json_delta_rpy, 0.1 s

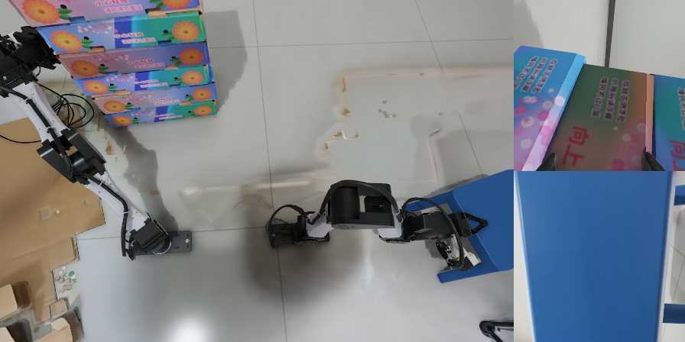R -42 -690 206, 1 -100 -1, -1 1 -100, 41. L 568 472 328, 91 -38 -17, 19 2 98, 56. Camera -151 -40 987, 37 -6 -93, -7 -100 4

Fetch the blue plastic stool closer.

{"right": {"position": {"x": -0.3, "y": 1.0, "z": 6.4}, "rotation": {"roll": 0.7, "pitch": -0.1, "yaw": 0.0}, "grip": 0.00}}
